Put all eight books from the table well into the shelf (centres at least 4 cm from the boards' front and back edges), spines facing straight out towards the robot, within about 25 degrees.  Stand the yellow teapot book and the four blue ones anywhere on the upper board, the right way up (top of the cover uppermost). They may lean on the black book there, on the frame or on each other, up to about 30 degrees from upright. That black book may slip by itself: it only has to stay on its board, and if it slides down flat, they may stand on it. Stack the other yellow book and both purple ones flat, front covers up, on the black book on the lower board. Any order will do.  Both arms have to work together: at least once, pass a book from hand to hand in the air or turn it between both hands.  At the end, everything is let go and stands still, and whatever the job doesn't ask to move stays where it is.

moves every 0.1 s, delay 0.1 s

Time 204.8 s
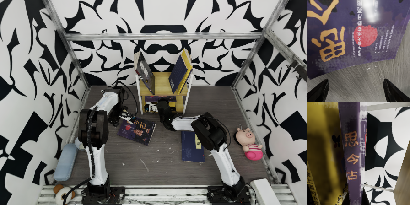C552 R514697413495526596499403526010 L447709378491600502464498407084

R501503501491500499520
R502506499488500499510
R503508495488500499509
R503508492490500499505
R503505485493500499500
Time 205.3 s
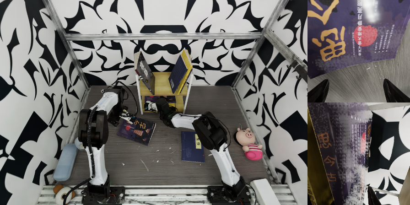C552 R514699414495535594499406535033 L447709378491600502464499407084

R503499481496500500500
R503495476
R505494471
R503493465
R502491460
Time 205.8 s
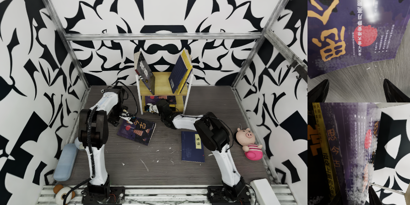C552 R515701408495539592499408539034 L447709378491600502464499407084

R503489457
R504488458
R505488463
R506489475
R507492479
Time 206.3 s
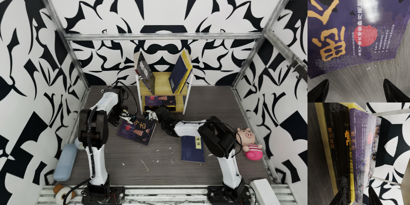C552 R514699396493540592498408540034 L447709378491600502464499407084

R509494480
R509496477
R507494478
R506493481
R506493482
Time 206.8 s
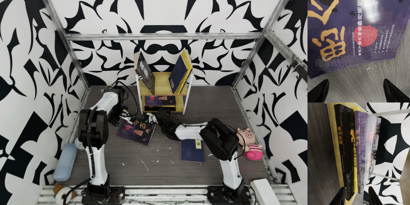C552 R515698390494539592499408539034 L447709378491600502464499407084

R507494483
R507495482
R507496484
R507496487
R507496490
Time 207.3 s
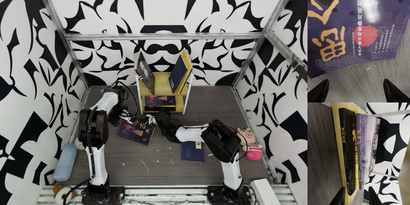C552 R515698387494539592499408539034 L447709378491600502464499407084

R507496491
R507496491
R505496492
R503497495
R502501497
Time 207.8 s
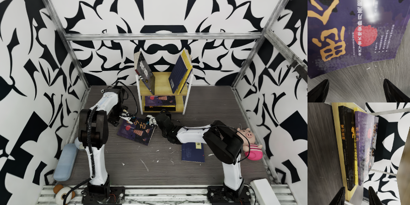C552 R516696385495538592500408538034 L447709378491600502464499407084

R502503499
R501504499
R501503500
R501503499
R500503499
R500502500
hold
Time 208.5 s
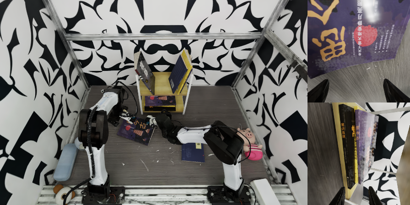C552 R516697385496539592499408539034 L447709378491600502464499407084

hold
hold
hold
R500502492495497505505 L500502500
R501505484490495510505 L499503501
R502506477485493515507 L499507500
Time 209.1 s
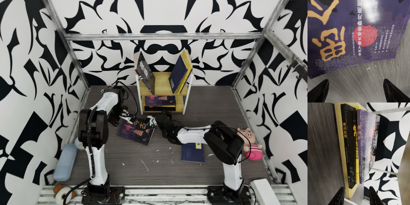C552 R517697384495540591500409541037 L447709378491600502464498407084

R500506474483492518505 L500510500
R499508474482492519507 L500512500
R499512473480491519505 L500512502
R501515473480491519508 L500511503
R500514472479491519506 L500512503
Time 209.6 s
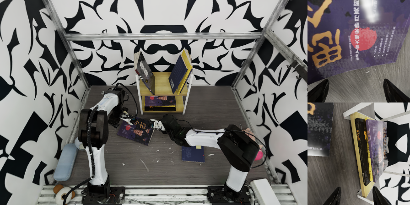C552 R518698374478554581514419557048 L447712377491600501464498407084

R498512471480491519507 L500512502
R497510470480490520505 L500513502
R497510469480490520508 L500513501
R497510469480490520505 L500514501
R496508469480490520507 L500515501
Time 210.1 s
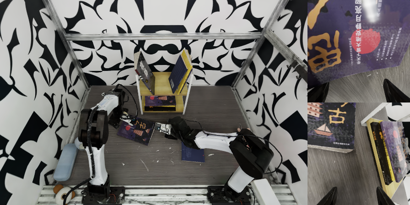C552 R520702363457564564525440576061 L447714377491600503464500407084

R495507469480490521505 L500515501
R495505469480490521508 L500516500
R494503469481489522505 L500516500
R493501469481489522507 L500516500
R493499469482489523505 L500516500
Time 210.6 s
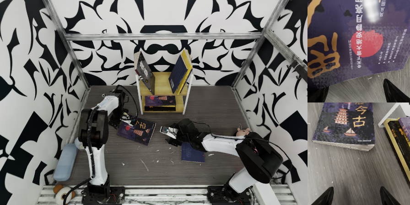C552 R522707352439566544529467590072 L447715378492600504464501407084

R492498470483489523508 L500517499497500500500
R493497472484489522506 L500517498497500500500
R492494478488491518500 L500517498496500500500
R492492481490491517505 L500517498496500500500
R493494483491492515505 L500517498496500500500
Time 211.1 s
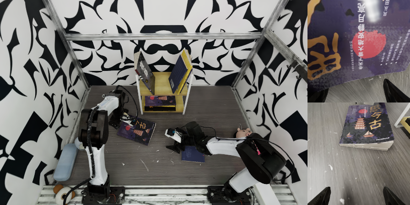C552 R522708344425560528527488596081 L447716378492600505464501407084

R496496484492493513500 L500516498497500500500
R497498485492493511500 L500516499497500500500
R497499486493494510500 L500516498497500500500
R497500490494495507500 L500518499497500500500
R497502493496496505500 L500521498496500500500
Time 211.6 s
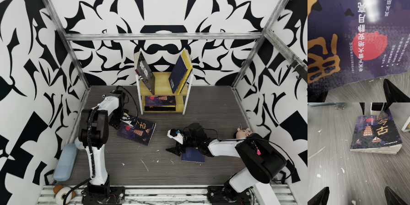C552 R521707340417552521524499597084 L447717378492600505464501407084

R498502495497496504500 L500521498496500500500
R499503496498497503500 L500519497496500500500
R500503496498497502500 L500517497496500500500
R500504496497497502500 L500515498497500500500
R500504496498497501500 L500515498497500500500
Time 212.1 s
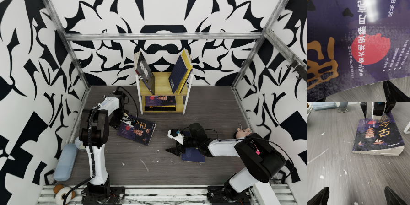C552 R521706339415550518522501598084 L447718378492600504464501407084

R500502497 L500515498497500500500
R499500498 L500513497497500500500
R500500499 L499508498
L500507498
L500507498
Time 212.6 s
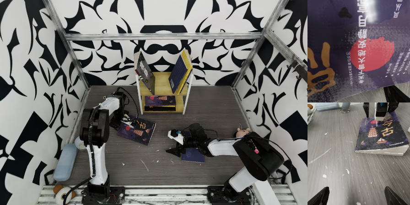C552 R521707338414549516520503598084 L447720378492600503464500407084

L499507498
L499507498
L500507498
L500507498
L500507498
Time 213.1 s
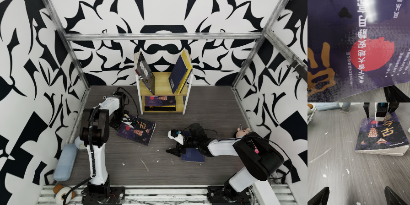C552 R521707338414549516520503598084 L447720378492600503464500407084

L500507498
L500507498
L499507498
L499500498
L500493499
L503494497
L507496496
L512496492498497500500
L516496488498495500500
L518496484498493500500
L518496481498492500500
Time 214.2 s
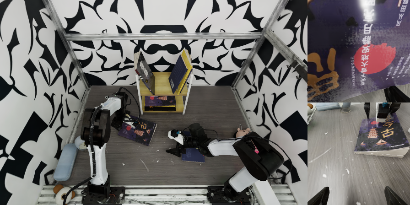C552 R521707338414549516520503598084 L450720377491600503467500406084

L519496479498492500500
L520496478498491499500
L520496479498491499500
L520496480498491498500
L521496481498490498500
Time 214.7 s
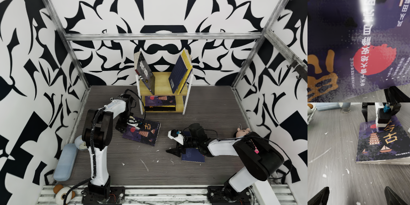C552 R521707338414549516520503598084 L455720373489599503474500403084

L522496480497490498500
L522496481497490498500
L523496481498490497500
L523496481498490497500
L523496480497490497500
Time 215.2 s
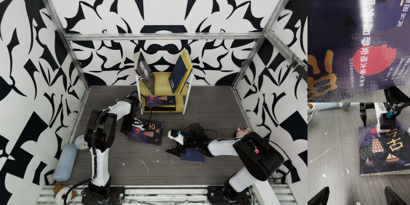C552 R521707338414549516520503598084 L463720369488599502485500401084

L511495485498492497500
L498493489498495497500
L493493491498496497500
L496486492498498498500
L496479493498498499500
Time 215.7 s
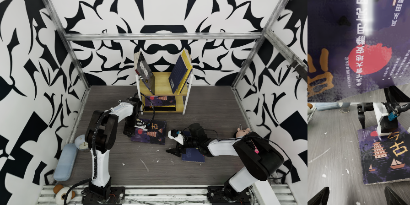C552 R521707338414549516520503598084 L465720367490599501489500401084

L496473493
L496466494
L497467500
L498470504504499499500
L498475504504499498500
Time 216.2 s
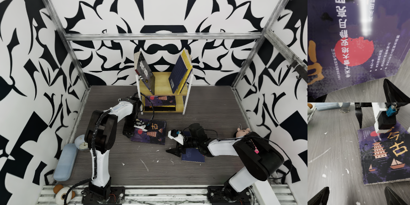C552 R521707338414549516520503598084 L465718364489599496490494401084

L498477504504499499500
L498478505505498499500
L498478506505498499500
L498480507505499499500
L498487506503499499500
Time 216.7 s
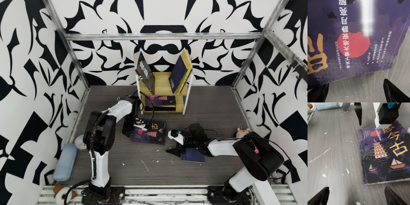C552 R521707338415549516520503598084 L465713365490600498490497401084

L499496502
L499502499
L500503498
L500503499
L500503499
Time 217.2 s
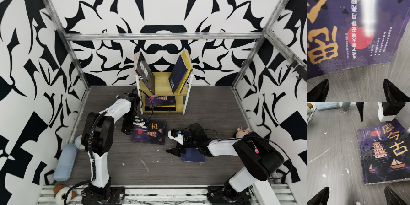C552 R521707338415549516520503598084 L464711365491600499491498400084

L500503499
L500503499
L500503499
L500503499
L500503499
L500503499
R499502501500501500500 L501502499499493496500
R498504501 L502501499497486492500
R498506502500502500500 L503499499496480488500
R497505503501503501500 L504498499496477486500
R497502504501503502500 L506496499495477485500
R496500504502502502500 L508496498495476484500
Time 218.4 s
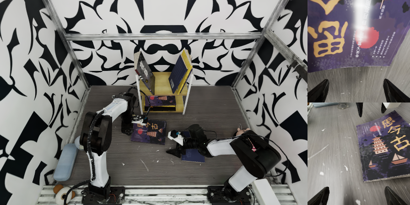C552 R522711339416551517522504597084 L464711365503600495512495401084

R495499504502501502500 L508495498495476484500
R495499503503501502500 L509494498495476484500
R495500503502501502500 L509494498495476484500
R495500502502500502500 L509493499496476483500
R494500502502500502500 L509491501497475483500
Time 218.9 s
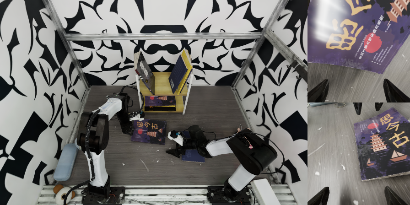C552 R521713340416551519524504597084 L465712364522597491538483409084

R494499502502500502500 L509488503498475483500
R495499502502500502500 L510486504499476483500
R495499502502500502500 L511485505499476483500
R495499501502500502500 L510486505499476483496
R495499501502499502500 L510486506499475483500
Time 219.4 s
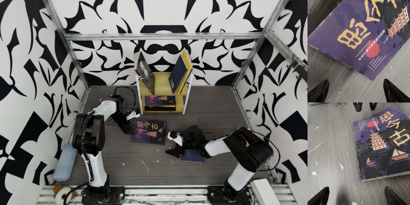C552 R521715340416551519525504597084 L466711362540592495560470426084

R495499501502499502500 L509486507499475483500
R495499501502499502500 L509486508499475483500
R495498502503499502500 L509485510500476483500
R495498502503499502500 L508485510500476483500
R495498502503499502500 L508485510500476483500
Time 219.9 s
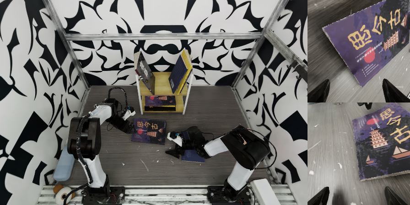C552 R521716340416551519525505597084 L467710361555584504573454450081

R495498501503499502500 L507485511501475483500
R495498501503499502500 L507484512501475483500
R495498501502499502500 L507483513501476483500
R495498501502499502500 L506483515502476483500
R495498501502499502500 L506483515502476483500
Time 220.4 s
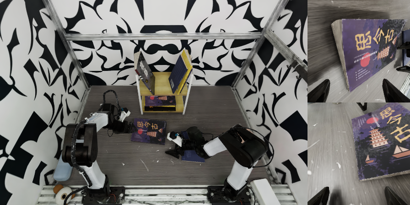C552 R521718340416551519525505597084 L469709360564574518576440477081

R495497501503499502500 L505485514502476483500
R495497501503499502500 L505485516503477484500
R495497501502499502500 L505491517504481486495
R496498501 L505495517505484489500
R496498500 L505499517506490492500
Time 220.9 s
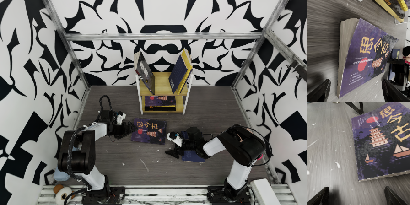C552 R521718341416551519525504597084 L470711360568566532569428501077

R496499500 L505499516507495495500
R496499500 L505499516507498497500
R496499500 L505501512506500498500
R496501499 L505504508505500498500
R497503499 L504505506504501499500
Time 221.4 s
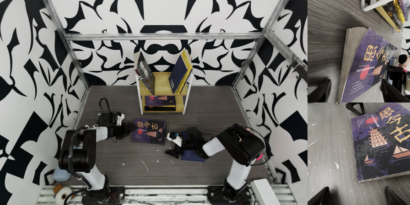C552 R520718341416550520525503597084 L470712363568563538567426504077

R497505498 L504507506504501499500
R497507498 L503509504
R498507497 L502509502
R499507496 L501510500
R499506495 L501510499
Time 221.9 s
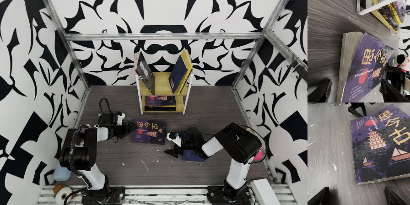C552 R520718342415548521524501597084 L471712364570559540565424499077

R500506494497499499500 L501510499
R500506494497500499500 L500510498
R500506494497499499500 L500510498
R500506494497500499500 L500510498498500502500
R500506494497500499500 L499510497497499502500
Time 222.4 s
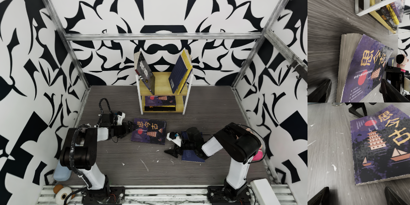C552 R520719342415548521524500597084 L471712365571558541564423498076

R500506494497500498500 L499509496497499502500
R501506495497500498500 L498509495496499502500
R502506496497500498500 L498509495496499502500
R503506497497500498500 L498509495496499502500
R503506497497500498500 L498509495496499502500
R502505497497500498500 L498509495496499502500
R502505498 L498509495496499502500
R502505498 L498509495496499502500
R502504498 L498509495496499502500
R502504498 L498509495496499502500
R502504498 L498509495496499502500
R502504498 L498509495496499502500
R502504498 L498509495496499502500
R502504498 L498509495496499502500
R502504498 L498509495496499502500
R500499498 L498501495496499502500
R498493498 L499493495496499502500
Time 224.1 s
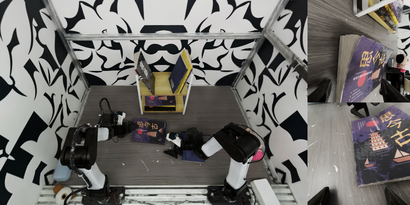C552 R519719342414547521524501597084 L472712365571557541564423497076

R496494499 L503494493496499502500
R493494500 L506494493497499502500
R491495503 L507495494
R491495504 L508495494
R492495505 L506495495
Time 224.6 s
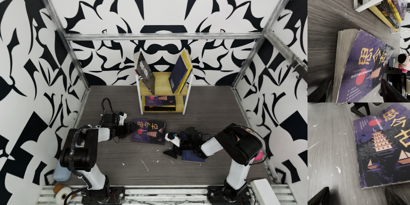C552 R518718341415550518523503597084 L474712364569560540566425499076

R492495506 L507496495
R491495506 L509496495
R490495507 L510496494
R490495506 L510496493
R491495506503501502500 L510496493498502498500
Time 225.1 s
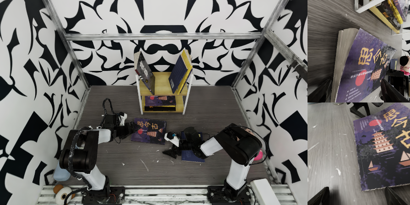C552 R517718341416550518524504597084 L474713364566562542568427500076

R491495506503501502500 L510496492498503497500
R492495505503500502500 L510496491498503497500
R492496505 L510495491497503496500
R492495505503500502500 L510495491497504496500
R492495505503500502500 L510496491497504496500
R492495505503500502500 L510496491497504496500
R492495505503500502500 L510496491497504496500
R492495505503500502500 L510495492498504496500
R492495505503500502500 L510495492498504496500
R492495505503500501500 L510495492498503496500
R492495505503500501500 L510495492498504496500
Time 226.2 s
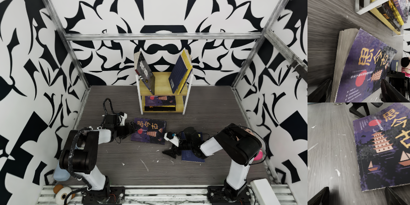C552 R517718341416550519524504597084 L474713364565562543569428501076

R492495505503500502500 L510495492498504496500
R493495505503500502500 L512495492498504496500
R494494505503500502500 L514495493498504496500
R493493505503500502500 L515494492498504496500
R492492505503500502500 L516494491498504495500
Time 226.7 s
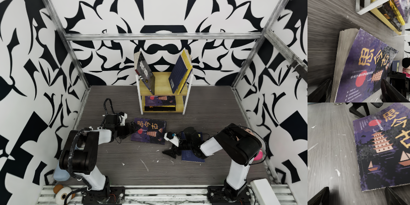C552 R517718341416550519524504597084 L474713364564563544570429501076

R492492505503500502500 L516491491498504495500
R492492505503500502500 L517488491498505496500
R492492505503500502500 L517484490499506497500
R492492505503500502500 L518479491499506497500
R492492505503500502500 L520471492500507499500
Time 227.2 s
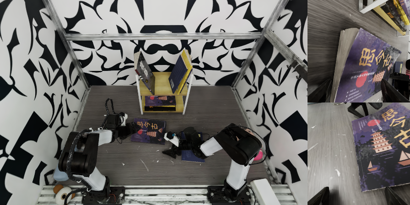C552 R517718341416550519525504597084 L474713362559568543574433505076

R492492505503499502500 L523464496502507500500
R492492504503499502500 L526453500505507501500
R492492504503499502500 L530445503507508502500
R492492504502499502500 L535440503508508503500
R491492503502499502500 L538438504508508503500
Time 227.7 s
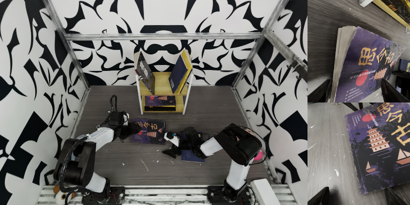C552 R517718342416551520526504597084 L475706360546579540584447508077

R491492502502498502500 L543439503508508502500
R490492502502498502500 L546440502507508502500
R490492501502497503500 L551442501507508502500
R490492500502497503500 L556443501506508502500
R490492500502496503500 L559448500506507502500
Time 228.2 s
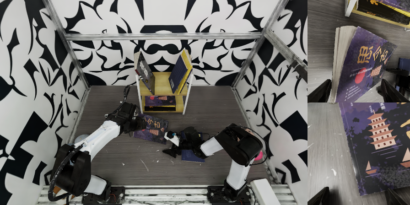C552 R518718342417552522528503596084 L483691360531585542593464503077

R491493499502496503500 L560456500504506503500
R491493498502496503500 L545476500501504500500
R491493498502495503500 L542486500499502502500
R492493497502495504500 L540492500498500505500
R492494497502495504500 L535495500498500504500
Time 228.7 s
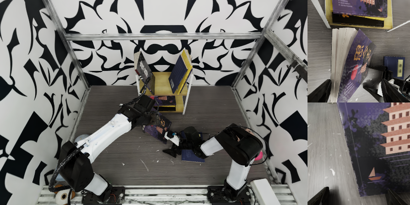C552 R518718343417552523528503596084 L500675359522585547597477495077

R493494497502495504500 L538496500498500505500
R494494497502495504500 L536500500497499507500
R498493494505502504500 L540501500497499510500
R502491491507510504500 L540502499498499511500
R503488492509517505500 L529508500498497511500
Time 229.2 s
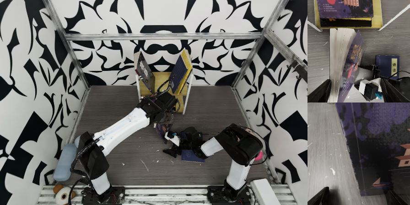C552 R518718341417550525530501595084 L517668357517586548599486490077

R503482500510522505500 L517512502498495511500
R502478511511526506500 L506514504498494510500
R502474518513528505500 L501514505498494509500
R502470521515529505500 L498514505498495508500
R502467524517530506500 L497514505498496507500
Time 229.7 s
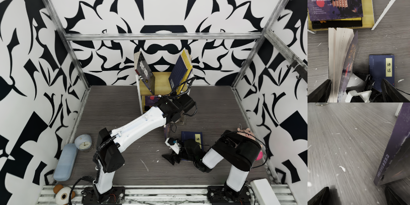C552 R518718335426550545551497586084 L526668356510586550599494491077

R503463527518531507495 L495513506497496506500
R503460529519532508495 L495513506497496505500
R502456531520533509494 L495513506498496504500
R500453532520533510500 L495512506498497503500
R498449532520533512495 L495512506498497503500
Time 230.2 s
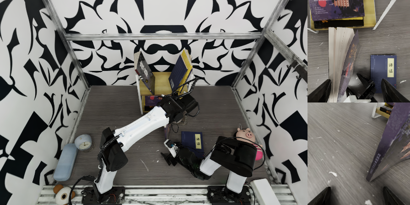C552 R519717337444547568571485569078 L526668356507587549600496492077

R497446531520532514500 L495512506498497503500
R496445529520532515495 L495512506498497503500
R496446527520531515500 L496512506498498502500
R496447524520531515494 L497511505498498502500
R497448522519531516500 L497511505498498502500
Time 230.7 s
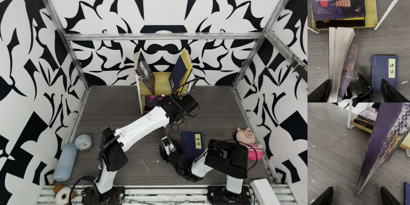C552 R518710344472532590589474537070 L525668356506587550600497492077

R498448520518531516493 L497511505498498502500
R499449519518531516495 L498511505498498501500
R500451517518530516493 L498511505498498501500
R501454515517530515495 L498511505498498501500
R503461511514523514487 L498511505498498501500
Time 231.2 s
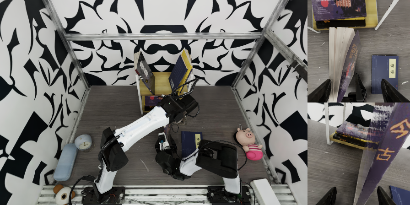C552 R517702349501516599596473503059 L525668356505587550600498493077

R503466507510516514489 L498511505498498501500
R503471504508510513495 L498511505498498501500
R500474504507506513500 L498511505498498501500
R496473504507504515500 L498511505498499501500
R495473504507504515500 L499511505498499501500
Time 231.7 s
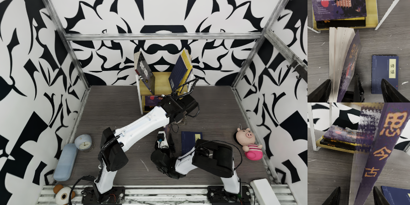C552 R519700350512511599596472492049 L525668356505587550600498493077

R494475504506503514488 L499511505498499501500
R495478503505502512488 L499511505
R497484502504501510493 L499511505
R499487501503500508500 L499511505498499501500
R499489501502500506500 L499511505
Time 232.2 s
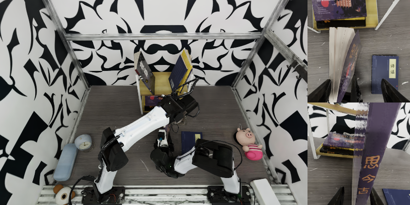C552 R518695351514508599597481488037 L525668356505587550600498493077

R499492501501500504500 L499511505
R500496501501500502463 L499511505
R500500501500500501463 L499511505
R500502500500500500486 L499511505
R500500500500500500493 L500500500500500500500
